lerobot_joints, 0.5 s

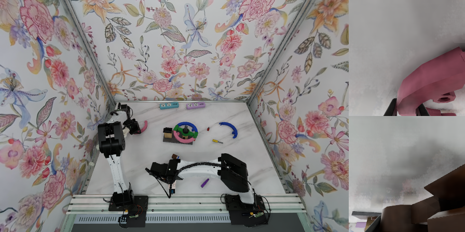R joints 77 118 85 -48 29 -109, 175 84 47, 50 3 -86, -6 100 0, 54. L joints 8 128 96 -53 19 -107, 446 315 18, 15 -32 -94, 91 42 0, 19. Camera -128 70 892, 63 -1 -77, -1 -100 0
{"right_j1.pos": 76.7, "right_j2.pos": 117.9, "right_j3.pos": 85.3, "right_j4.pos": -47.9, "right_j5.pos": 28.9, "right_j6.pos": -108.8, "right_grip.pos": 57, "left_j1.pos": 8.4, "left_j2.pos": 127.8, "left_j3.pos": 95.8, "left_j4.pos": -52.8, "left_j5.pos": 19.3, "left_j6.pos": -107.4, "left_grip.pos": 20}

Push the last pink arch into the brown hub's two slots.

{"right_j1.pos": 78.0, "right_j2.pos": 120.1, "right_j3.pos": 86.3, "right_j4.pos": -46.4, "right_j5.pos": 28.7, "right_j6.pos": -108.7, "right_grip.pos": 14, "left_j1.pos": 8.4, "left_j2.pos": 127.8, "left_j3.pos": 95.8, "left_j4.pos": -52.8, "left_j5.pos": 19.3, "left_j6.pos": -107.4, "left_grip.pos": 0}
